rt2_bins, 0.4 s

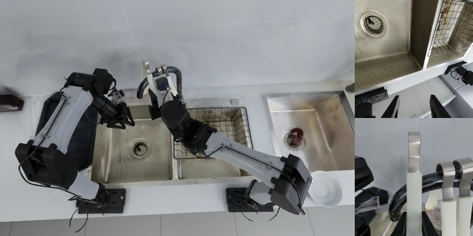R 342 70 313, 84 49 -21, 47 -87 -15, 22. L 263 182 191, -23 -44 -87, 12 -90 42, 42. Camera 10 -13 885, 37 0 -93, -1 -100 -1

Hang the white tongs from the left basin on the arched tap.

0 126 123 111 127 126 129 255 128 128 128 128 128 128 141
